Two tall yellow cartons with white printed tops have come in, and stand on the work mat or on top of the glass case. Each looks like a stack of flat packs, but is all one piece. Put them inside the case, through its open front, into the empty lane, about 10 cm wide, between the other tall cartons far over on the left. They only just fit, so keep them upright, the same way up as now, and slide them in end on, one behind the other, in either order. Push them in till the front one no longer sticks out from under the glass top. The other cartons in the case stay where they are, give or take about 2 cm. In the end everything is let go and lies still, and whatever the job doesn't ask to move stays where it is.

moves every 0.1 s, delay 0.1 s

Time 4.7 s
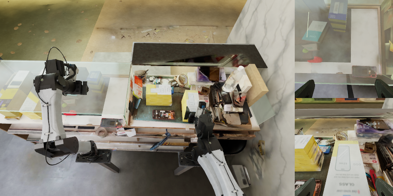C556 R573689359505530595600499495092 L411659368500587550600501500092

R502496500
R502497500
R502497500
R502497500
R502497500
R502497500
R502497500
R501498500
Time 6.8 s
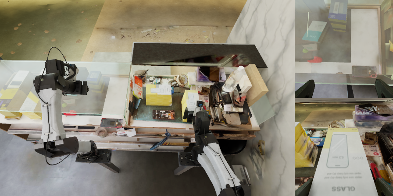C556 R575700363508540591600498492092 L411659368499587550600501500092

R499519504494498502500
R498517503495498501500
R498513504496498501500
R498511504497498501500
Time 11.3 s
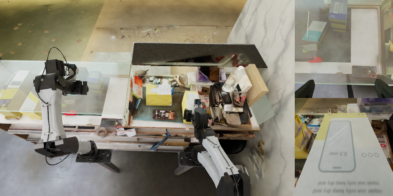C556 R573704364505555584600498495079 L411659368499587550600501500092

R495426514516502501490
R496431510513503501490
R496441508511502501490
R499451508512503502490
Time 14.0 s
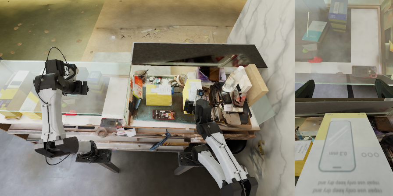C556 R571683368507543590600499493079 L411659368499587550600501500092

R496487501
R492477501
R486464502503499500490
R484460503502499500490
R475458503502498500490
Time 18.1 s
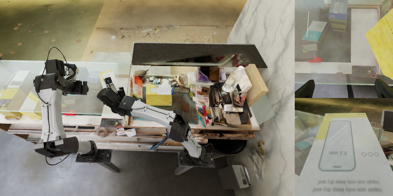C556 R450669374466546582593501538079 L411659368499587550600501500092

R498517499498500496490
R498518499498500496490
R498517499498500496490
R498518499498500496490
R498517499498500496490
R498518499498500496490
R498518499498500496490
R499518499498500496490
R499518499498500496490
R499518499498500496490
R499518499498500496490
R499518499498500496490
R498517499498500496490
R498517499498500496490
R499516499498500496514
R499516499498499497513
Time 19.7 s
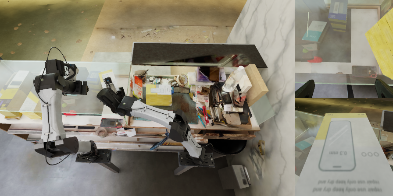C556 R450669374466546582593501538079 L411659368499587550600501500092

R499516499498499497511
R499517499498499496500
R500518499498499495500
R500518499498499495500
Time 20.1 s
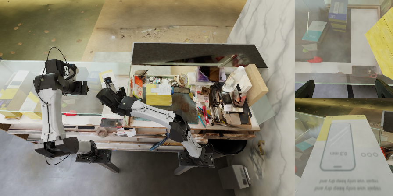C556 R450669374466545583593502537091 L411659368499587550600501500092

R501512495499499496500
R503506491500499496500
R505498486501500497500
R509490483502500498500
R512482481503500499500
R514474478504499500500
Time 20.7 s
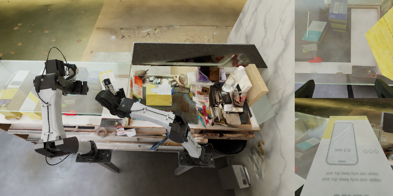C556 R449668371466543584593501537091 L411659368499587550600501500092

R516467476505499501500
R517465476505500501500
R534472480503497498500
R550480485502494494500
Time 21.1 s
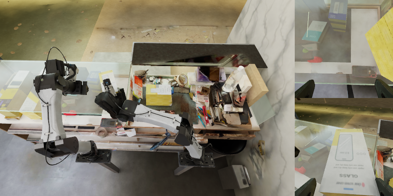C556 R453656362463537585592504539091 L411659368499587550600501500092

R565489496499490493500 L504497500502499500500
R570494504497485493500 L509493500505498501500
R571502512496483493500 L515487499509496501500
R566506511496480493500 L518483497511494502500
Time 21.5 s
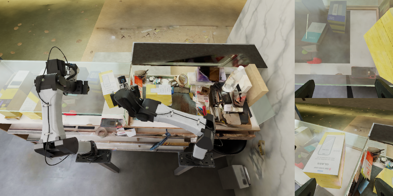C556 R473649363458537583590503544091 L413658369500585552600501499092

R560513507496476493500 L521479495514491502500
R558518506495473492500 L523478496515488502500
R553527506495470491500 L523479496516486502500
R548535504495467491500 L520479497517483502500
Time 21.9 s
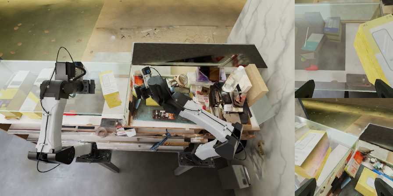C556 R501646373448539576583502556091 L426649369497574567600504501092

R539547504494463491500 L518483497518482502500
R532553504494461493500 L516485498520481502500
R523555504496458495500 L514490498521480502500
R517557506497457497500 L513493498521480503500
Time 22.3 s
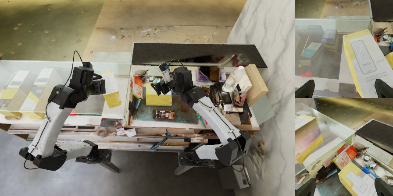C556 R518656382435545561568499573091 L438646368490561579599506509092

R513559511500458498500 L512497498522480503500
R514554513503459500500 L513500499523480502500
R515542516508460502500 L513503499523480502500
R516530520513462503500 L514504499523481502500
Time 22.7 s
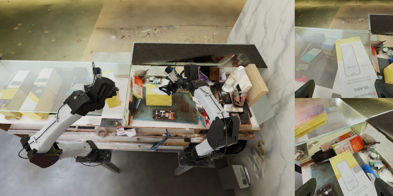C556 R525674391423551538545501589091 L446647368480547586598507519092

R516525520516465504500 L513503500522484502500
R516525518516469504500 L511501499520486501500
R513522503507474506500 L506499498517488501500
R511520490498479507500 L505498498515490501500
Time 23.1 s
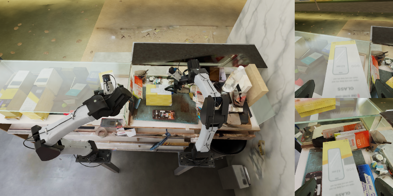C556 R532687398415552512514501599091 L454650368468529590595505532092

R506509491500486507500 L501497499511493500500
R503501498505491507500 L499496499508495500500
R501497499505495507500 L498496499505496500500
R501497498502498507500 L499497498504498501500
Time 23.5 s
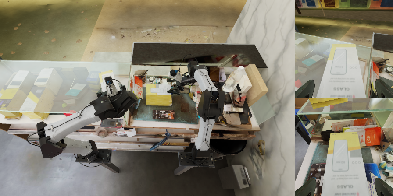C556 R534689397414552502503500600091 L454650368463523590593503537092

R501499497499499507500 L500497499503498501500
R501500496497499507500 L499496499503499500500
R501500497497500507500 L499497499503499500500
R501500497498500507500 L499497499503499501500
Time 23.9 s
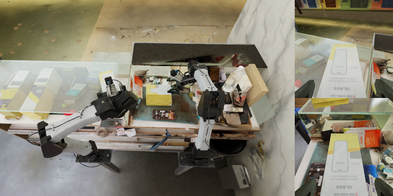C556 R534689397414551502502499600091 L455650368463522590593502537092

R501500497497500507500 L498497498503499501500
R502500496497500507500 L498498498502499502500
R502501497497500506500 L498497498502499502500
R502501497497500506500 L498497498502499502500
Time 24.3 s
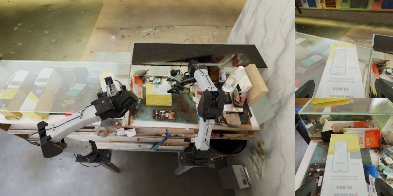C556 R534689397414551502502499600091 L455650368463522590593501537092

R502501497497500506500 L498497498502499502500
R502501497497500506500 L498497498502499502500
R502501497497500506500 L498497498502499502500
R501501497497500506500 L498497498502499502500
R499503496497500504500 L498497499
R499503496497499503500 L499498499
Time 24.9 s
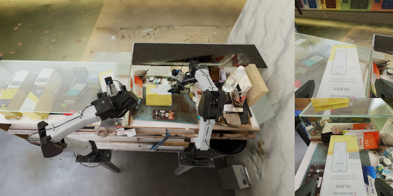C556 R534688397412547502502499600091 L455650367463521590593502538092

R499505496497500502500
R499505497497500501500
R500505497497500501500
R500505497497500501500
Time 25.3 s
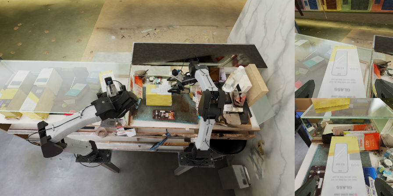C556 R534688397411546502502499600091 L454649367462520590592502538092

R500505497
R500505497
R500505497
R499510496497500500500 L497505499499502501500
R498515495496500500500 L494509498497503503500
R498518495496500500500 L493511499496505504500
R497517497 L495512501495506502500
R496518497 L497516504494506501500
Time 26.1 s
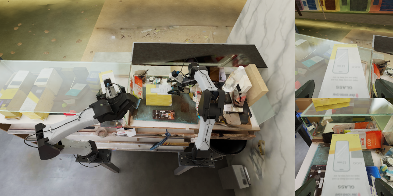C556 R534691396411546501502501600091 L454652367464520591593501536092

R495518497 L498519508493504500500
R495519496496500500500 L498525511491503500500
R495519496496501500500 L498530512490502499500
R494522496496501500500 L498533512489502499500
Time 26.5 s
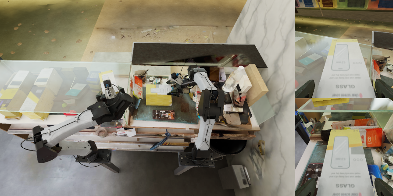C556 R534695396411546502502499600091 L452657368467524591594502534092

R493522495495501500500 L499533512489503498500
R493516495495500500500 L500526510491503498500
R493515494495500500500 L501523509492503498500
R492516495495499500500 L502521509493502498500
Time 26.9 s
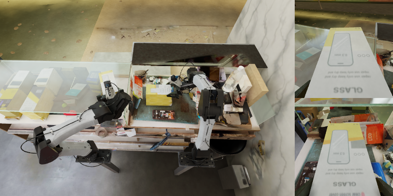C556 R534700396411546503503500600091 L451665371467532589594502534092

R492517494495499500500 L502521509493502498500
R492515495496499500500 L502519508494502499500
R492514495497500500500 L502513506496502499500
R493513496 L501509504496502500500
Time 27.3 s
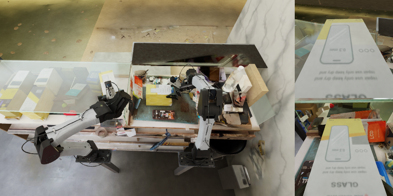C556 R533704396411546502503500600091 L451669373469536588594501533092

R492513495496500500500 L501506504497502500500
R493513497497499500500 L500505504497501500500
R493513496497499500500 L500505503
R493511496 L500505503
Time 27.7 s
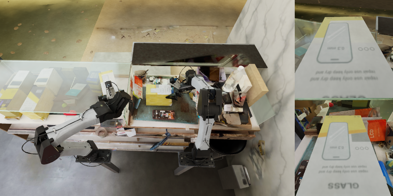C556 R533707397411546503503500600091 L451670373469537588595501533092

R494509496 L500505503
R494508496 L500505503
R494507496497500499500 L500505503
R494507496497500499500 L500505503
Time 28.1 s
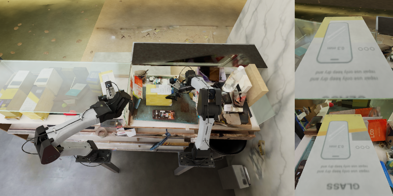C556 R532707397411546503503499600091 L451670373469537588594501533092

R495507496497500499500 L500503502
R495506496 L500502502
R495506496
R495506496
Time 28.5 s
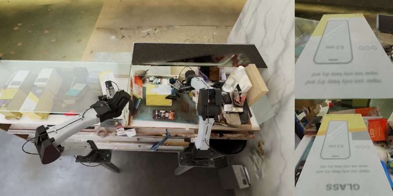C556 R532707397411545503503500600091 L451671374470539587595502532092

R495506496
R495506495
R496505496
R498503497
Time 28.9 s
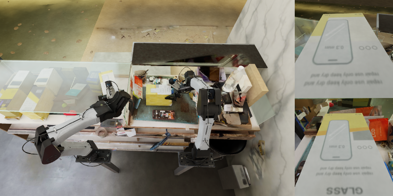C556 R531708396411545502503501600091 L451671374470539587595502532092

R499503499
R499503499
R499502499
R499502498
R499502498
R499502498
R499502498
R499502498
R499502499
hold
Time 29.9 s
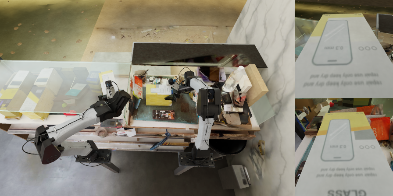C556 R531709396411546502503502600091 L451671374470539587595502532092

hold
hold
hold
R500500500500500500460 L500500500500500500460
R500500500500500500460 L500500499500500500460
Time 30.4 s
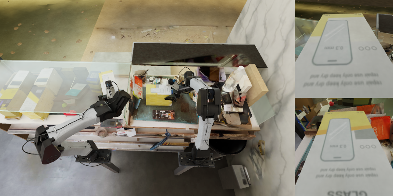C556 R531709396411546502503502600081 L451671374470539587595502532081

R500500500500499500460 L501500499500500500460
R500500500500499500460 L501500499500500500460
R500499500501499500460 L501500499500500500460
R500499501501500500460
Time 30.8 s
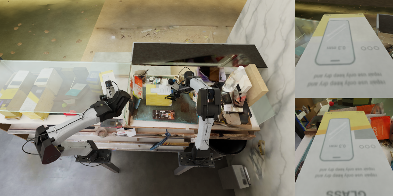C556 R531709396411546502503502600078 L451671374470539587595502532080

hold
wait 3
R500492500500499501490 L499493500501500501490
R500483499500499502490 L499485500
R499469501501500503490 L497473501503500501490
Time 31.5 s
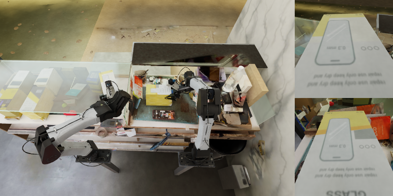C556 R531709395411546501503503600078 L451671374469539587595502532080

R497456504502500504490 L495461503505500500490
R493439508504500506490 L491451505507500500490
R489423511507500508490 L487442507510499499490
R488430511509500510490 L485450506510498499490
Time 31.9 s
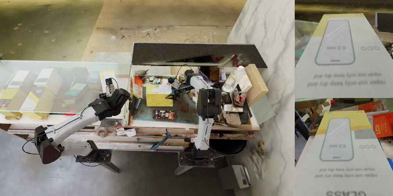C556 R531703395413550499503509600078 L451666375471540587595506530080

R489437507509499510490 L487460502509498498490
R491443503507499510490 L491467500508498497490
R491442504509499510490 L493468500508498496490
R491445504509499510490 L493468500509497495490
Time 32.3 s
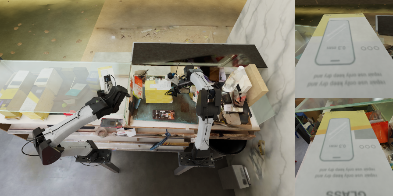C556 R530697397413550499504508600078 L450664375470539587595508529080

R492447502508499511490 L492469500509497495490
R492447501508499511490 L492470500509497496490
R492447501508499511490 L492470500509497496490
R491446501508499511490 L492470500509497496490
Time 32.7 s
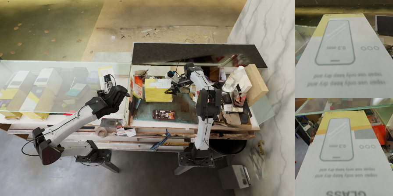C556 R530695397413550499504508600078 L450663375471539587595508529080

R491448501509499511490 L492470500509497495490
R492451500509498511490 L492470499509497495490
R493453499508498511490 L491470499509496495490
R493452500509498511490 L492470500509496495490
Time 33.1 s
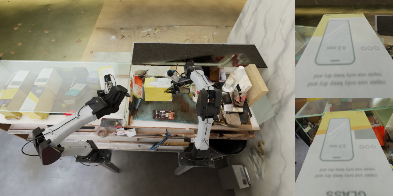C556 R529693397413550499504509599078 L450663375471539587596509528080

R493454500509498511490 L492470500509496495490
R493455500509498511490 L492470500509496495490
R493456500509498511490 L492470500509496495490
R493456500509498511490 L492470500509496495490
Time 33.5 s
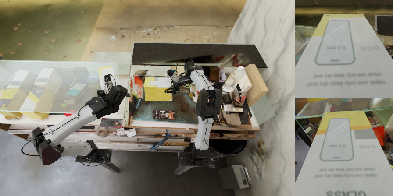C556 R529693397413550499504509599078 L450663375471539587596509528080

R493456500509498511490 L492470500509497495490
R493456500509498511490 L491473499508497496490
R493456500509498511490 L491481499506497498490
R493456500509498511490 L493487499504497499490
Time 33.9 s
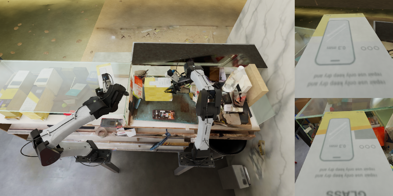C556 R529692398413550499504509600078 L449659375471536589596504529080

R493459499508498510490 L495489500503498499490
R494466497507499509490 L495489500503498499490
R495475497505499507490 L495489500503498499490
R496484497502499506490 L495490500503498499490
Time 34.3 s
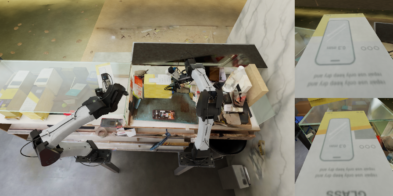C556 R528684398411545502503503600078 L449658375471536589595504530080

R497490498501499505490 L496490500503498499490
R497491498501499505490 L496490500503498499490
R497491498501499505490 L496490500503498499490
R497491498501499505490 L496490500503498499490
R497491498501499505490 L495491500503498499490
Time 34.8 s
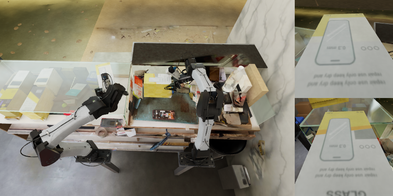C556 R528684398411545502503503600078 L449658375471535589595503530080

R497491498501499504490 L496492499503498500490
R498492499501499504490 L496494499
R498494499 L497495499
R499495499 L498495499
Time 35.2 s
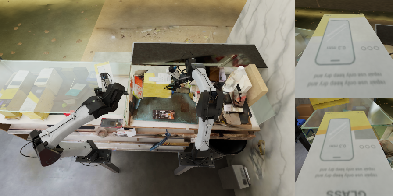C556 R528683398409542501503503600078 L448657376469534589595503531080

R499495499 L498496499
R499496499 L499496499
R499496499 L499496499
R497489499501501501490 L489496501
R494481498501502502490 L479496502
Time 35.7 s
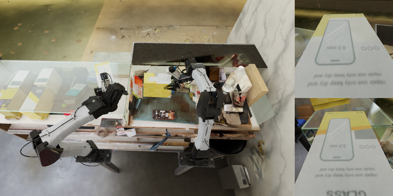C556 R527683398409542501503503600078 L448657376469534589595503532080

R490470496501504502490 L465500503
R487464494499505503490 L459509502497502503490
R483460491496507503490 L453516505495504505490
R481463491494509503490 L452518508494506505490
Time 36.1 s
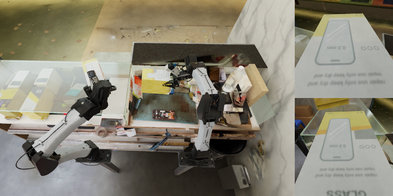C556 R524673398408540507505496600078 L433652376464529588592497539080

R476468489491512502490 L450519509493509505490
R473474488489515501490 L452519511493511504490
R470485488487519500490 L456519513493514503490
R469494491486522499490 L460519516494516502490
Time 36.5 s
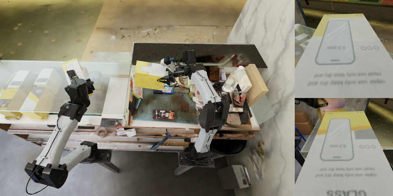C556 R513656393407533515513492599078 L404653377454531583588500548080

R470506494486525498490 L461518516495518501490
R472514499487528497490 L462517516496519500490
R474519503488530496490 L464518507496519499490
R475518507490531496490 L466515499498519499490
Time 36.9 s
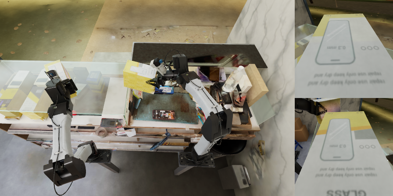C556 R500654385409534523524498597078 L383656377452534581587502550080

R477516509493532496490 L472508484501519500490
R478512510496533496490 L476505475502519500490
R480509511498533497490 L483504467502519500490
R481506512500534497490 L488505464502519500490
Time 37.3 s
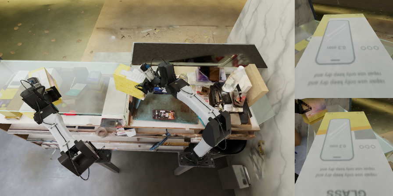C556 R487658380415539535540504592078 L363659365452536580586502551080

R483505513501535498490 L490502463504520501490
R483505515501535498490 L489498464505520502490
R482505517502536498490 L487493464506520503490
R479505520503536498490 L486486465508520506490
